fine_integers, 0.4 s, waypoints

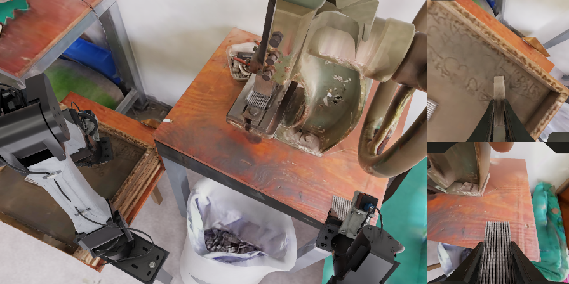R 275 -199 51, 82 12 -56, 14 -99 -1, 45. L 198 454 -77, 36 26 -90, 62 -78 2, 16. Camera -19 -27 726, 43 22 -87, 45 -89 0
27469,-19879,5111,-27084,-1765,-14335,4540,19772,45419,-7679,-27685,-9710,-6556,1647

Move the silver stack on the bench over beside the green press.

29136,-5636,6147,-27143,-482,-15572,3529,19970,55372,-8419,-30097,-1895,-7931,80
